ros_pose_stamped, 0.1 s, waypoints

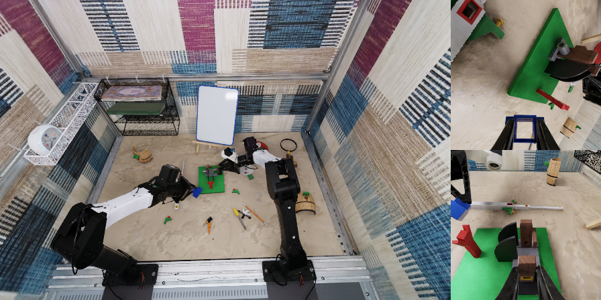R 452 -48 67, -5 94 -34, 100 5 0, 17. L 325 88 78, 41 -49 -77, 50 -58 64, 24. Camera -107 -65 902, 62 -1 -78, -2 -100 -1
right_pose: {position: {x: 0.4523, y: -0.0478, z: 0.0666}, orientation: {x: -0.562, y: -0.593, z: -0.398, w: 0.416}}
right_gripper: {position: 0.0169}
left_pose: {position: {x: 0.3249, y: 0.0885, z: 0.0777}, orientation: {x: 0.882, y: 0.324, z: 0.117, w: 0.321}}
left_gripper: {position: 0.0242}

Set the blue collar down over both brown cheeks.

right_pose: {position: {x: 0.4522, y: -0.0439, z: 0.0666}, orientation: {x: -0.562, y: -0.594, z: -0.398, w: 0.417}}
right_gripper: {position: 0.0000}
left_pose: {position: {x: 0.3247, y: 0.0884, z: 0.0776}, orientation: {x: 0.883, y: 0.323, z: 0.116, w: 0.321}}
left_gripper: {position: 0.0000}
